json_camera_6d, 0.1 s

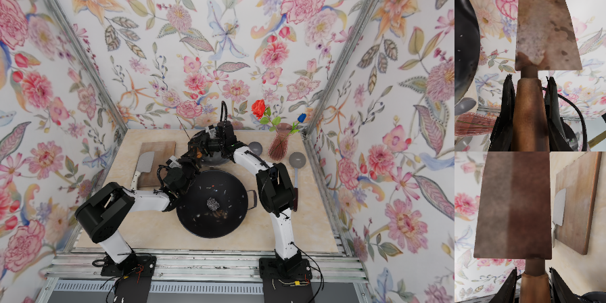R -157 -26 867, -96 3 29, 25 59 77, 39. L -138 -1 842, 25 -81 54, -27 -59 -76, 33. Camera 875, 1 -64 -77
{"right": {"position": [-0.157, -0.026, 0.867], "rotation": [0.150, -0.805, 0.574, 0.250, 0.593, 0.766], "gripper": 0.039}, "left": {"position": [-0.138, -0.001, 0.842], "rotation": [-0.931, -0.046, 0.362, -0.267, -0.591, -0.761], "gripper": 0.033}}

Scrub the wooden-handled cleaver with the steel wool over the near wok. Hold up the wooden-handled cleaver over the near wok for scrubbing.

{"right": {"position": [-0.156, -0.027, 0.870], "rotation": [0.159, -0.804, 0.574, 0.250, 0.595, 0.764], "gripper": 0.000}, "left": {"position": [-0.139, 0.000, 0.840], "rotation": [-0.931, -0.046, 0.362, -0.267, -0.591, -0.761], "gripper": 0.056}}
